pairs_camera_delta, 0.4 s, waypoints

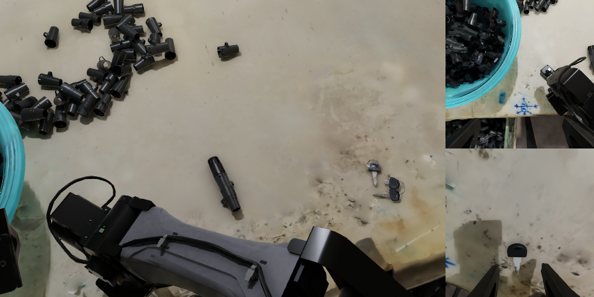R -126 207 652, -9 47 88, 60 -68 42, 46. L -251 101 393, -14 4 99, 96 -22 15, 92. Camera 700, 0 -50 -86

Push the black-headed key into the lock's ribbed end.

R: position x=-14 y=+1 z=+6 rotation rx=+1.2 ry=+0.0 rz=-0.2 grip=+1 | L: position x=+0 y=+0 z=+0
